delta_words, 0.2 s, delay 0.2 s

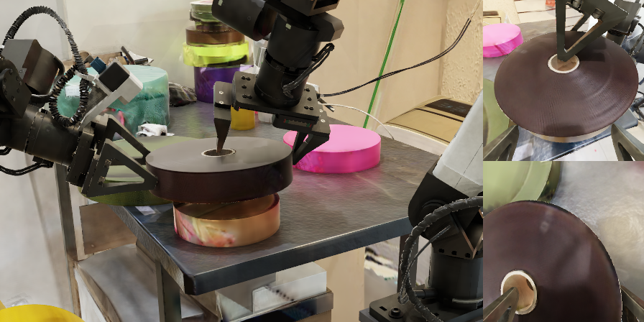R 14 252 801, -27 89 36, 96 24 13, 94. L -128 267 780, 90 41 14, 16 -1 -99, 94. Camera 350, -1 32 95, 100 3 0

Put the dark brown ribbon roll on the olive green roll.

R left 66 up 34 away 41 tipaway 1 ccw 12 tipleft 7 L left 9 up 47 away 33 tipaway 7 ccw 5 tipright 2
